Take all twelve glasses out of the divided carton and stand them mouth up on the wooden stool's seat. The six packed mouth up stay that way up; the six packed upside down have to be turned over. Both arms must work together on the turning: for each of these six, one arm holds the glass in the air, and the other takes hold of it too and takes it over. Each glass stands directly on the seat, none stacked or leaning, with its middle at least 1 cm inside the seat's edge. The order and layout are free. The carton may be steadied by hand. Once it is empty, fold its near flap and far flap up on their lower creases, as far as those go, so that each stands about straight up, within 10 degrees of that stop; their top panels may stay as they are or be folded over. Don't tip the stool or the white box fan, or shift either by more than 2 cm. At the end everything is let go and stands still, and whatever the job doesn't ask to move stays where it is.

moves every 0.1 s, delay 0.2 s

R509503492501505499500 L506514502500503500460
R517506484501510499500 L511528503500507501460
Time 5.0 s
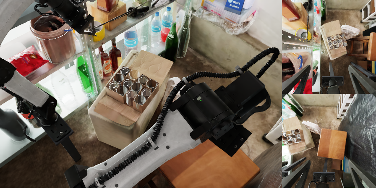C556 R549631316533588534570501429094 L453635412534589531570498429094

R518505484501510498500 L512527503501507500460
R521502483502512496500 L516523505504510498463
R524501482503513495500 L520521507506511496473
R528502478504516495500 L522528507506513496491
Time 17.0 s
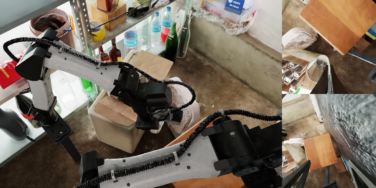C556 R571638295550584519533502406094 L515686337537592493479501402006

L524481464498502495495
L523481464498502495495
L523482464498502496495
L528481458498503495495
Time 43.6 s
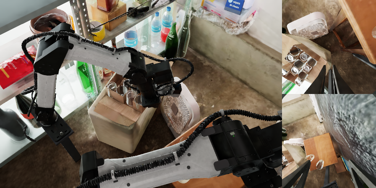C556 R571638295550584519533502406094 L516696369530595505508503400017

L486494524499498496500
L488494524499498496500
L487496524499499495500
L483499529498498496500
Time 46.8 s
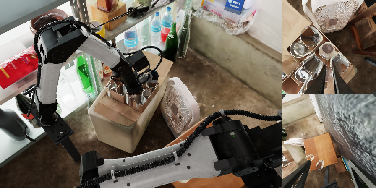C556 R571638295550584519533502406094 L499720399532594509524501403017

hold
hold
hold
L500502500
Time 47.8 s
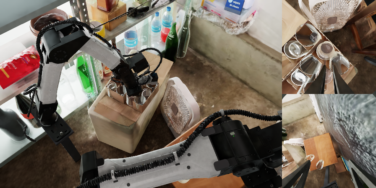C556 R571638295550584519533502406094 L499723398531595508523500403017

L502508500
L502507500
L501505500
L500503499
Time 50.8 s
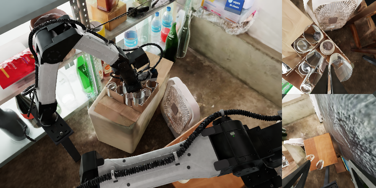C556 R571638295550584519533502406094 L498714398528596508525500403005

L519430467501508496496
L519442462501508496496
L517453462501508496496
L512464474501505497496
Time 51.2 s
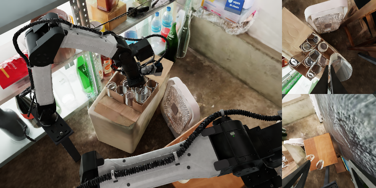C556 R571638295550584519533502406094 L502698391529595506519500402005

L515465475501505495496
L520463473502505493496
L525463466502507492496
L523465472502506492496
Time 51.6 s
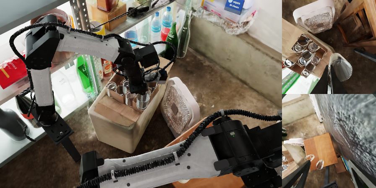C556 R571638295550584519533502406094 L504695380526597502511499401005

L523467473502505492496
L523470472501505493496
L525471466501506494496
L523474472501506494496
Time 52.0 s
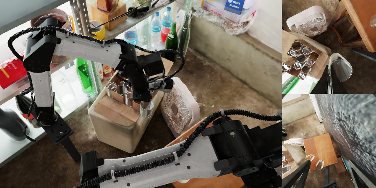C556 R571638295550584519533502406094 L508691370528596500503499400005

L522479471501506495496
L520482470501506497496
L524481464501507497496
L521481470500506496496
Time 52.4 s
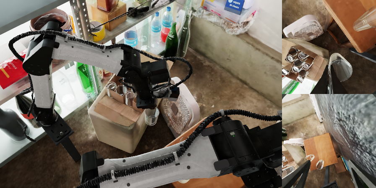C556 R571638295550584519533502406094 L513688359530596498495500400005

L521480470500506495496
L520480469500505496496
L525479463500507496496
L521480469499506496496
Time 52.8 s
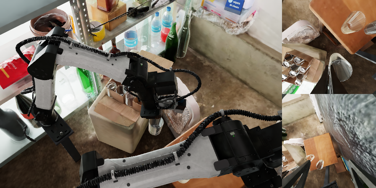C556 R571638295550584519533502406094 L517687349529596496487500401005

L519482468499506496496
L518483468499506497496
L522483462499507496496
L523489459499508496496
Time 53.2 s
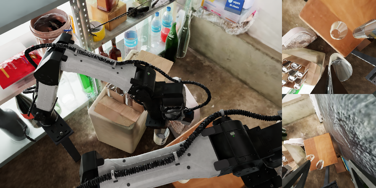C556 R571638295550584519533502406094 L522685338529596494480500402005

L519495461499508496496
L515495474499505497496
L512500486499502497496
L511501493499501495496
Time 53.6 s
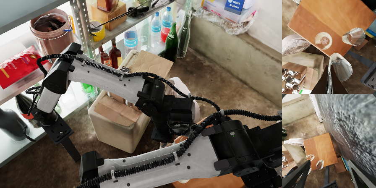C556 R571638295550584519533502406094 L526687326528596492471500404005

L512502494499500494496
L512502494499501494496
L513502494499501494496
L514501494498501493496
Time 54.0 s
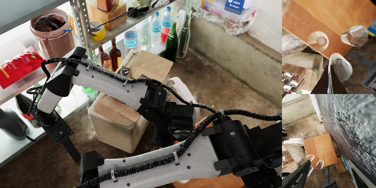C556 R571638295550584519533502406094 L526691325526596492470500405005

L513502494498501494496
L513502494499501494496
L514500494499501494496
L513501494498501493496
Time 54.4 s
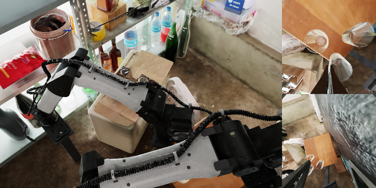C556 R571638295550584519533502406094 L526694325526596492470500405005

L512500494498501494496
L512497494499501494496
L513494494499501494496
L513493494498501494496
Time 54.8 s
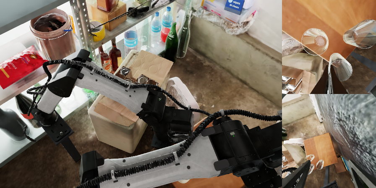C556 R571638295550584519533502406094 L526697325526596492470500405005

L513494494499501494496
L513494494499501494496
L512493494499501494496
L512494495499501494496
L512494495498500494496
L512494495498500494496
L512494495498501494496
L512494495498501494496
L512494495498500494496
L512494494498501494496
L512496495498501494496
L512498495498500494496
L512500495498500494496
L512502495498501494496
L512502495498500494514
L512502495498500494514
L511501495499501495511
L504500498
L501500500
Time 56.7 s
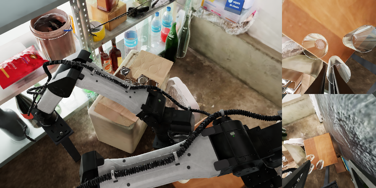C556 R571638295550584519533502406094 L528697324530595491470500405017

hold
L500485500
L499470500
L499469500
L492464508500497501500
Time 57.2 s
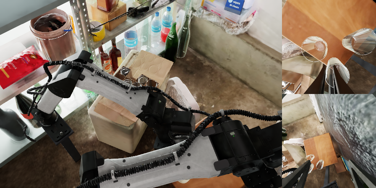C556 R571638295550584519533502406094 L529696323531594491470501405018

L481463515501495502500
L475457521501493503500
L471450528500490500500
L467448536500487498500
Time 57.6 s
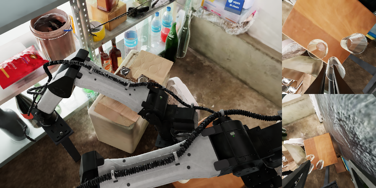C556 R571638295550584519533502406094 L529691323531595491471500404018

L463455543501485499500
L470469535501488501500
R497502510499498501500 L469477534501488502500
R494504521499495501500 L466482535501487502500
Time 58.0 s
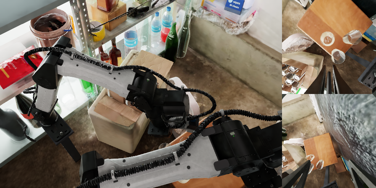C556 R571638295550584519533502406094 L523679331535593493480501402018

R492506529499493502500 L459481541501485502500
R494506523499495502500 L469477533501487500500
R493508525499495503500 L470474533501487498500
R492511531498494504500 L467478533501487499500
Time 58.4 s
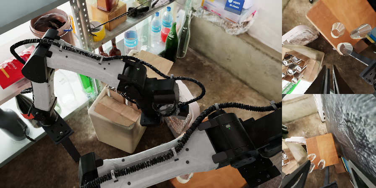C556 R569638301549585522539501408094 L516678340534594498491501400018

R490513541498492504500 L460482540501485500500
R493511531498495504500 L469482533501487500500
R494510529498495503500 L468481532501487500500
R494508532498495503500 L466482532501487500500
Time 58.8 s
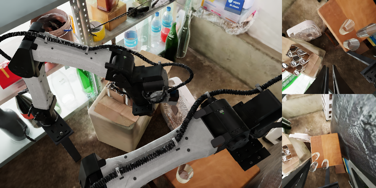C556 R566641312545586525548501412094 L510674349535594502502501400018

R492508540498492503500 L459484538501485501500
R494505533499494502500 L465484532502488501500
R494504531499495502500 L465483531502488501500
R493503533499494501500 L463485531501487501500
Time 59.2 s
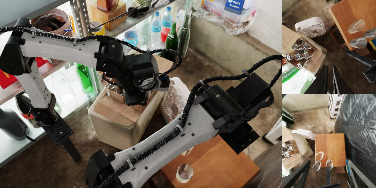C556 R563644323539588526556500417094 L503671358536593506514501401018

R491505541499492501500 L457487537501485502500
R492505533499494502500 L462487530501488501500
R492506531499494502500 L463486528501488501500
R492506534499493501500 L461487528501488502500
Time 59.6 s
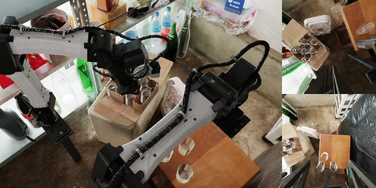C556 R559646333534590528563500423094 L497668367536592511526501403018

R487508540499491501500 L457487534500486502500
R489508533499493501500 L462489526500489502500
R489509532499493501500 L462489524500489502500
R489508534500492500500 L461489524500489502500
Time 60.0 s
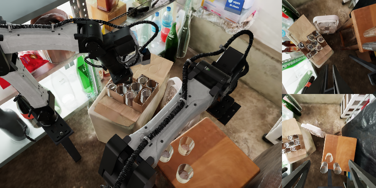C556 R555649343529591529571500429094 L490665377536592516538501407018

R485510541500490500500 L456489530500487502500
R488508534500492500500 L462490522500490502500
R487509533501492500460 L462490519500492502500
R485510534501491500460 L462491519500492502500
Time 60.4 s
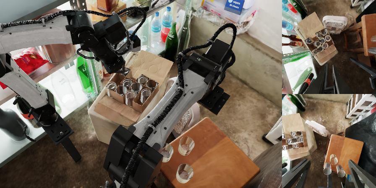C556 R550653353524592530577500437094 L483662387534592521550501414018

R480513539501489500460 L457489526500490502500
R484511534501490500463 L464490517499493502500
R483513532501490500473 L465490514499494501500
R481513533501489500491 L465488516499493501500
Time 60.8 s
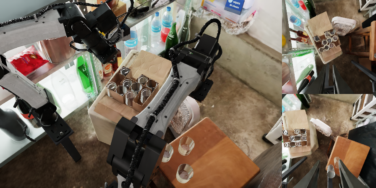C556 R544657361521593530583500444036 L475660397531591527561502421018

R476516537501487500500 L461485522499491500500
R479514532500489500500 L469485514499494499500
R479515530500488500500 L472482512500495498500
R478515530501488500500 L473480513500495497500
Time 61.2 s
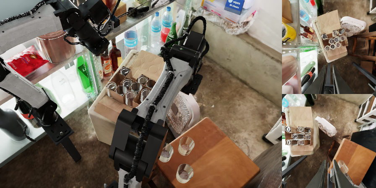C556 R538662369517594531588500452019 L466660406526592530570504429018

R473518535501486500500 L468478519500492497500
R476515530501488501500 L475480513500494497500
R475517529501487501500 L480483507500497498500
R473517529501487501500 L482486505499498498500
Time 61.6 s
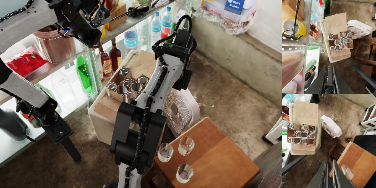C556 R531667376514594531592499462019 L458657414523591533578503437018

R469520532501485501500 L479487509498496499500
R472518527501487501500 L484488506498497499500
R471519527501487502500 L491491499
R471519527501487501500 L495493492498502499500
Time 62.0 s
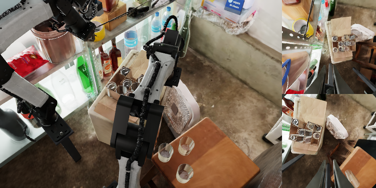C556 R523673382510595531596499472019 L453655419522591536582503442018

R466523530501486502500 L495493491498502499500
R470519525501487502500 L495492491
R470519525501487502500 L496492492
R470518527501487501500 L497493494
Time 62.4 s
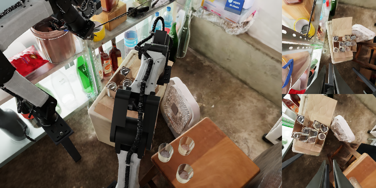C556 R515679388507595531598499482019 L452654420522591535582502443018

R466522530501485501500 L498495496
R469520525501487502500 L498496498
R469521523500487502500 L499496499
R469521524500487502500 L500498500
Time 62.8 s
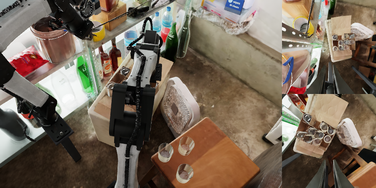C556 R507685394503595531600499493019 L451653418523592533581501442018

R465524528501486502500
R469522522500487502500
R469526519500487502500
R470528520500488502500
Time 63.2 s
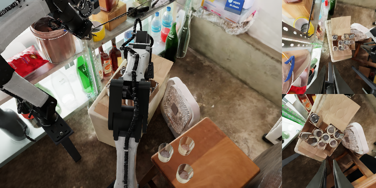C556 R499691400500595530600499503019 L451653418523591533581501442018

R468532524500487502500
R471527520500489502500
R475531515500490503500
R481532511500492503500
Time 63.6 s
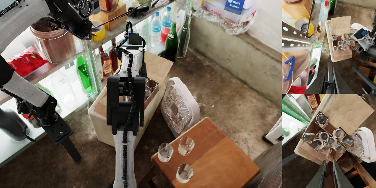C556 R492698405497596529599499513019 L451653418523591533581501442018

R484535512501493502500
R484536509500493502500
R484529506500494502500
R486526504500494502500
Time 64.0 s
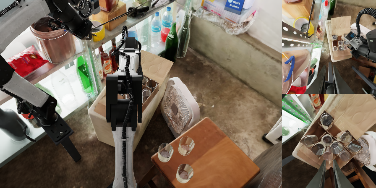C556 R488706409495596529598500517019 L451653418523591533581501442018

R489525501499495502500
R490528498498496502500
R490530495497496502500
R491530494496496502500
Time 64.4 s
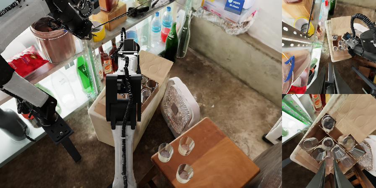C556 R487709411495595531598499519019 L451653418523591533581501442018

R490529495497496502500
R490528496497496502500
R491527495497496502500
R491524495497496502500
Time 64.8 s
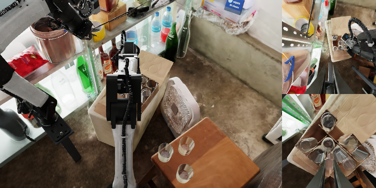C556 R487713411495595531598499520019 L451653418523591533581501442018

R491521494496497502500
R490519494496497503500
R490519494496497503500
R490518494497497502500
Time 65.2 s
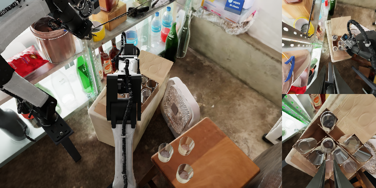C556 R487715411495595531598499520019 L451652418523591534581501442018

R491517494497497502500
R492515494497497502500
R494511495498497502500
R497505497
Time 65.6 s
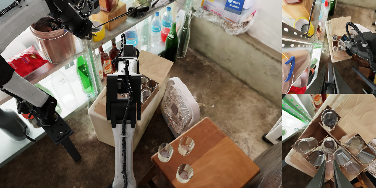C556 R486717410493595530598500521019 L451652418523591534581501442018

hold
hold
hold
hold
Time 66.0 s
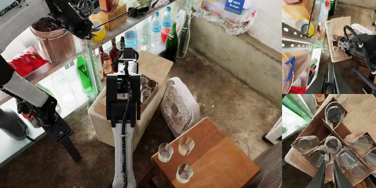C556 R484720409491596528597502523019 L451652418523591534581501442018

hold
R499500500500501499500
R498501500
R496502501
R495503501500502499500
R497507500
R499510500499503499500
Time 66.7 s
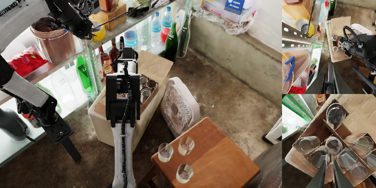C556 R483719410491595529597502524019 L451652418523591534581501442018

R502513500499503499500
R503514499499504499500
R503513500499504499500
R503512500500504499500
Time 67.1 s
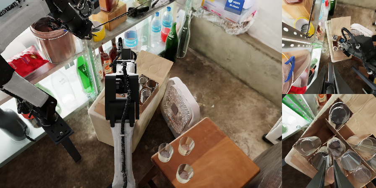C556 R482721410491595528597502525019 L451652418523591534581501442018

R503510501500504499500
R503507501500504499500
R503505501499504499500
R503504500499504499500
